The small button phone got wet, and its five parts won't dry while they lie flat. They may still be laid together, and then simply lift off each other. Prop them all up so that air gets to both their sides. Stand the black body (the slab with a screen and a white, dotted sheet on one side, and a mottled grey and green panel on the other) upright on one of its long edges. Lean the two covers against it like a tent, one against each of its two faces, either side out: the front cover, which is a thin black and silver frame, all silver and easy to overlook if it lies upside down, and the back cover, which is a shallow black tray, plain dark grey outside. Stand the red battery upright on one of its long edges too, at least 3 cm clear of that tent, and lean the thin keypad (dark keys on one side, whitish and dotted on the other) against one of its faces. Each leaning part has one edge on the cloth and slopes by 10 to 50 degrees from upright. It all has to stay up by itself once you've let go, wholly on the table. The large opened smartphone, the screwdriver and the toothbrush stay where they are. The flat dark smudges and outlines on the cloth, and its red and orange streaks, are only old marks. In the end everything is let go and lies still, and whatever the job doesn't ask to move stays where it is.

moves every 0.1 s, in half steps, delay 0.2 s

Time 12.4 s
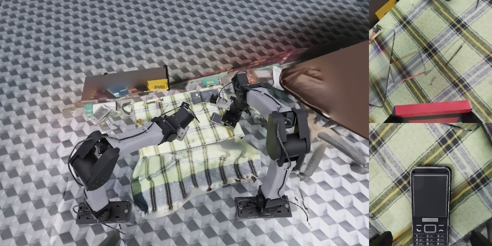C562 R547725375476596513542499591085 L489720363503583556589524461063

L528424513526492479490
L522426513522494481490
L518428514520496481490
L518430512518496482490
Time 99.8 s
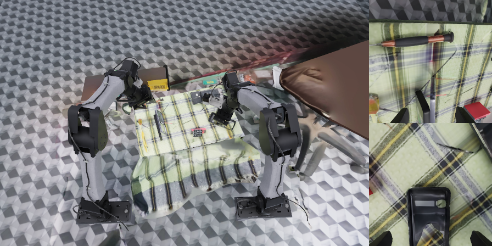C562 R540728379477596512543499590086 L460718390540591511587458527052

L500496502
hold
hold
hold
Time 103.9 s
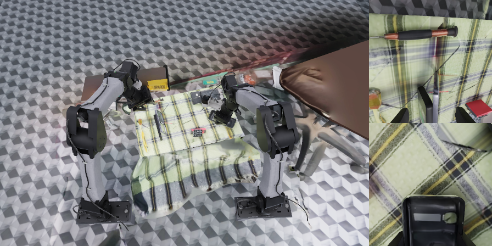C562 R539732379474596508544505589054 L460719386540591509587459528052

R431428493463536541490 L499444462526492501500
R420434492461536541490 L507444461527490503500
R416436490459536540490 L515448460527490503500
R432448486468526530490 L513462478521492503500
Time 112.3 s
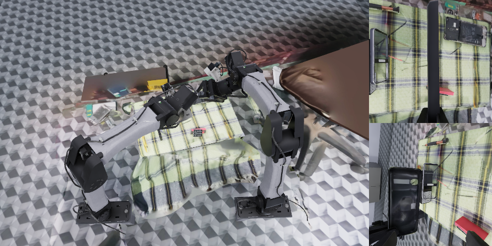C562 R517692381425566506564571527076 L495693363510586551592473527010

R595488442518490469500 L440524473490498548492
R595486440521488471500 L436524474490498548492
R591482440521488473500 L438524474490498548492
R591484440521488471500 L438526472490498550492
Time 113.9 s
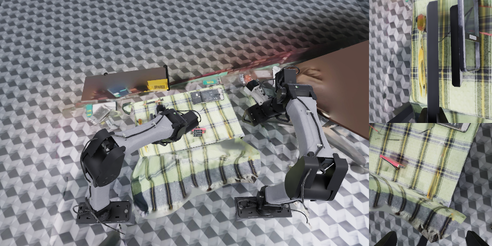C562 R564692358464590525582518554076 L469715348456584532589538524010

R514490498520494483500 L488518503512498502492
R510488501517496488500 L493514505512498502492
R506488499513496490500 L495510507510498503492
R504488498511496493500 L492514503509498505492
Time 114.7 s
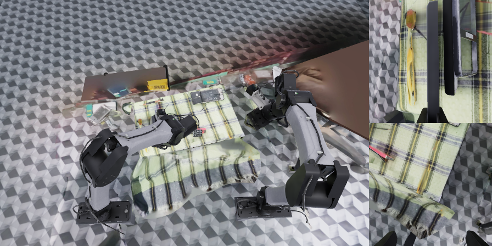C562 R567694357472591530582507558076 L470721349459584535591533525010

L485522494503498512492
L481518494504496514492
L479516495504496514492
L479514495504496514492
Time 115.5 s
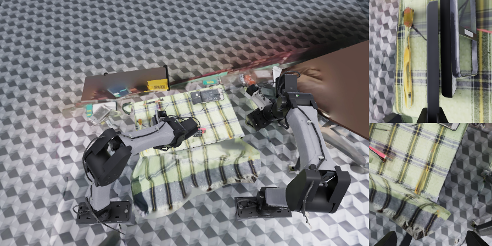C562 R567692357473591532581503559076 L470724349457583536590535526010

L494500497
L494500497
L496500497
L496498497
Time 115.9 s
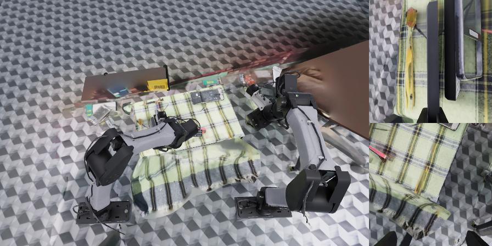C562 R567692357473591532581503559076 L469725349455581537589536527010

L498498496
L498498496
L498498496
hold
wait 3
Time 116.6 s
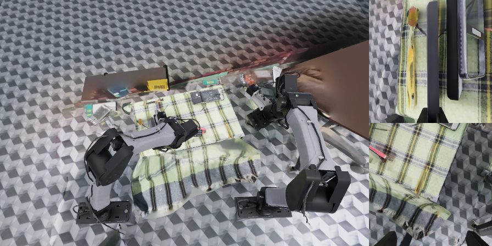C562 R567692357473591532581503559076 L469725348455581537589537527010

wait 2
L504502503
L509506505
L511510505
L515514504
L515512506
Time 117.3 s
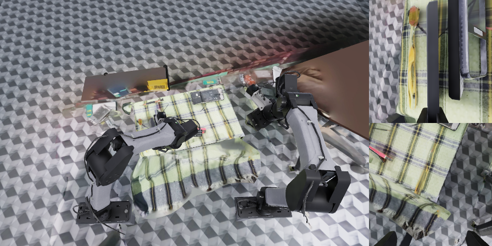C562 R567692357473591532581503559076 L469725348454581536588538527010

L517508506
L517504508503500494492
L517502508503500494492
L517502508503500494492
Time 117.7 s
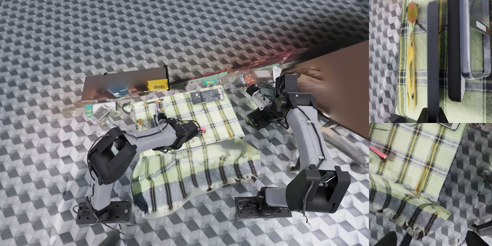C562 R567692357473591532581503559076 L468727348453581535588540526010

L517502508503500494492
L517502508503500494492
L517502510503500494492
L515500508503500494492
L513500508503500494492
L509500505
L506500501
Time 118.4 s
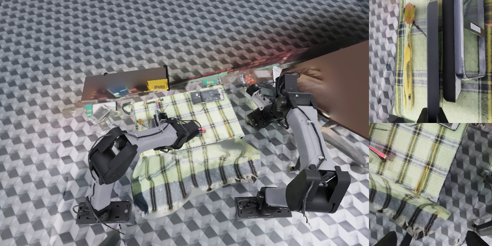C562 R567692357473591532581503559076 L470727348454581536588539526010

L504500499
hold
hold
hold
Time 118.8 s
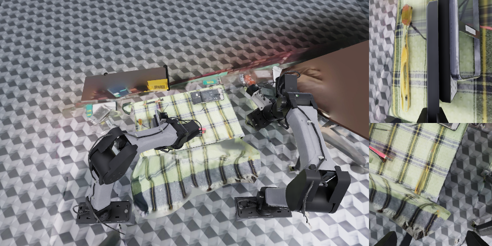C562 R567692357473591532581503559076 L470727349455581537589537527010

hold
L498502500
L498504500
L498506500
L498508500
L496508499
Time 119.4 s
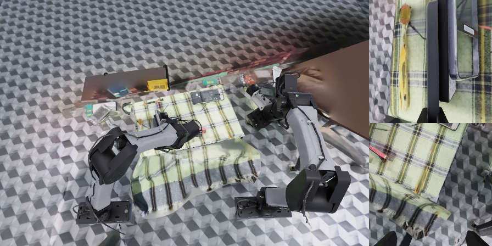C562 R567692357473591532581503559076 L471727349455582537589537527010

L496508499
L494508497
L494508497
L494508497499500504540
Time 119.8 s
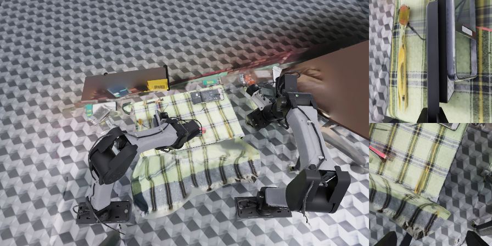C562 R567692357473591532581503559076 L471727349456582537589536527010

L494508497499500504540
L494508497499500504534
L494506497498500502507
L494504497
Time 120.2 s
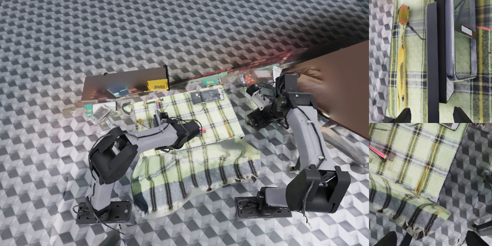C562 R567692357473591532581503559076 L471728349456582537589536527049

L494504499
L494502497
L496502499
L499494496
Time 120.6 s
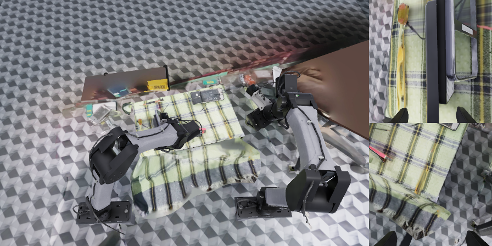C562 R567692357473591532581503559076 L471728349456582537589536527053

L503488496
L507480491
L511470489
L516456484
L520444483
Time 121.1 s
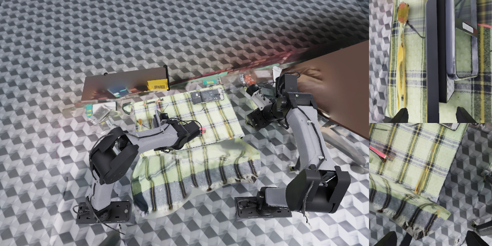C562 R567692357473591532581503559076 L471728348455582537589537527053

L522432481
L521428475
L507428479496504499500
L496430482496510497500
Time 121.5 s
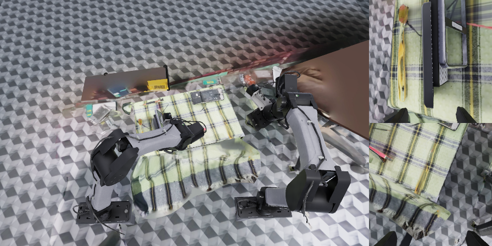C562 R567692357473591532581503559076 L475724347456581538589536526053

L478428489495518493500
L469420494495524489500
L453422498494530487500
L449430509494532485500
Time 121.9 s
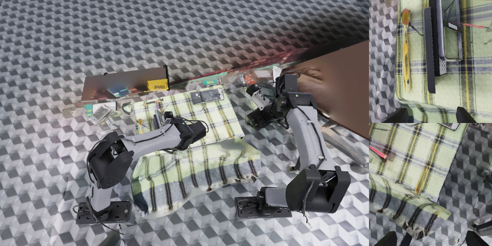C562 R567692357473591532581503559076 L476717344459582539591535522053

L446440517496532482500
L454446520498534482500
L470456518498530484500
L480460515500530486500
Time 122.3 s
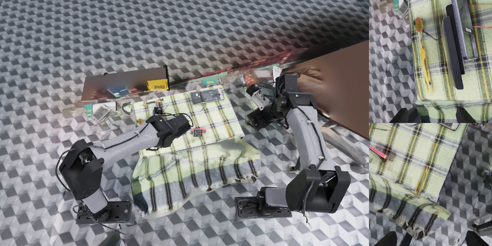C562 R567692357473591532581503559076 L466709345467586540594531510053

L486466514500528486500
L485468512500524486500
L488466514502522486500
L494468513504520485500
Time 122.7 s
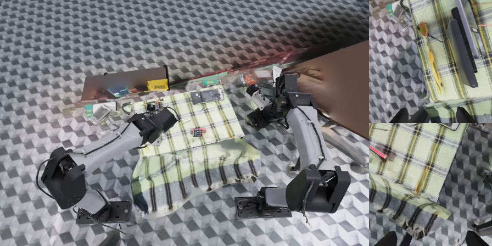C562 R567692357473591532581503559076 L460706345475588540596528499053

L499472510504516487500
L501472510504518485500
L500472512506520483500
L494470513506522481500
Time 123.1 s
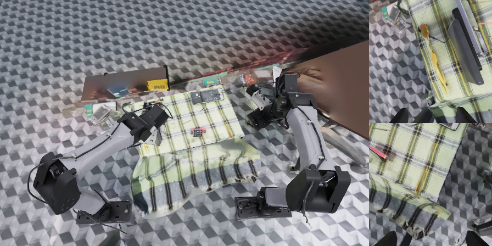C562 R567692357473591532581503559076 L457704346479589540596526492053

L498466512506522481500
L506468513508518485500
L513472510508514487500
L513476508509510489500
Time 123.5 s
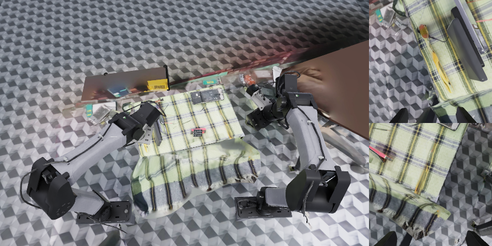C562 R567692357473591532581503559076 L454704347485591539596522485053

L511476509509508489500
L509476511509506489500
L509474511509506489500
L507476509509504491500
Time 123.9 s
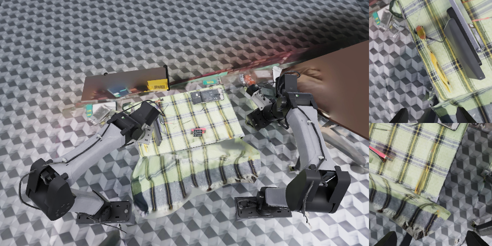C562 R567692357473591532581503559076 L455703347488591539596521481053

L505484507507502493500
L505492505
hold
hold
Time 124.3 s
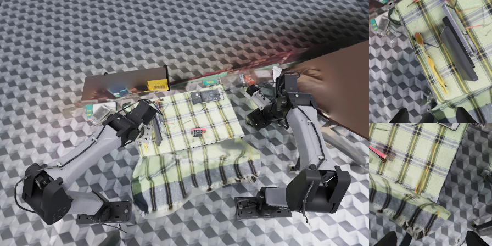C562 R567692357473591532581503559076 L456700348492590543596518480053

hold
hold
hold
hold
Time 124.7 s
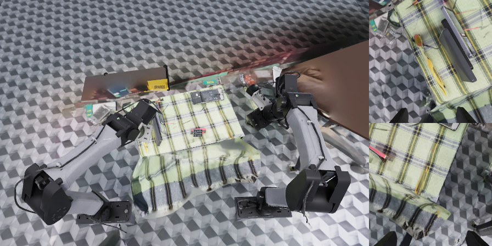C562 R567692357473591532581503559076 L456700348493590543596517480053

hold
hold
hold
hold
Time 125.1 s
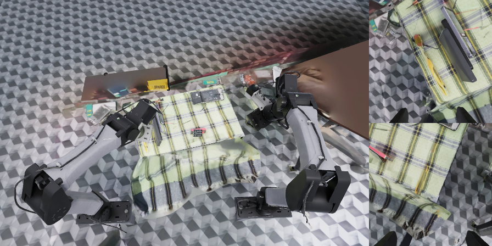C562 R567692357473591532581503559076 L456700348493590543596517480053

hold
hold
hold
hold
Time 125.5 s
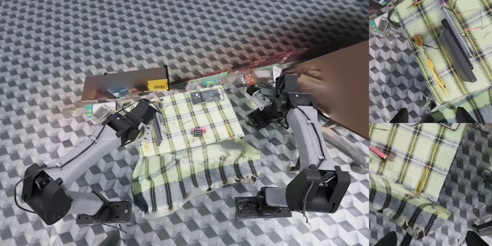C562 R567692357473591532581503559076 L456700348493590543596517480053

done
